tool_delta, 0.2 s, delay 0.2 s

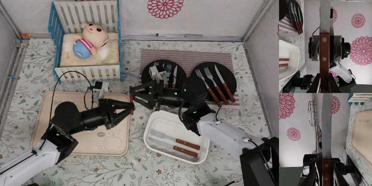R -1 610 309, -99 2 13, 1 100 -2, 32. L -13 611 260, 95 2 32, 1 -100 3, 14. Camera 858, 2 89 45, 100 -3 0

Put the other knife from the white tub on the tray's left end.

R501501477499500498501 L503498475501501501486
